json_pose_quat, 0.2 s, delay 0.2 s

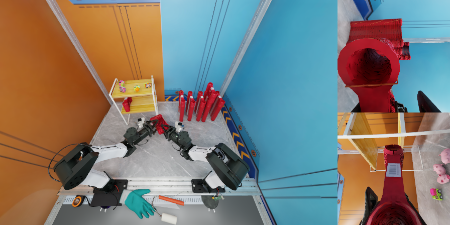R 317 -20 189, 67 74 0, -3 3 -100, 35. L 338 20 207, 68 -73 1, -1 1 100, 58. Camera -54 -62 794, 64 0 -77, 0 -100 0
{"right": {"position": [0.317, -0.020, 0.189], "rotation": [0.665, -0.653, 0.270, -0.240], "gripper": 0.035}, "left": {"position": [0.338, 0.020, 0.207], "rotation": [0.662, 0.654, 0.255, 0.262], "gripper": 0.058}}

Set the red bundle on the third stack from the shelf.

{"right": {"position": [0.316, -0.033, 0.202], "rotation": [0.656, -0.661, 0.266, -0.249], "gripper": 0.000}, "left": {"position": [0.301, 0.067, 0.197], "rotation": [0.644, 0.665, 0.256, 0.278]}}
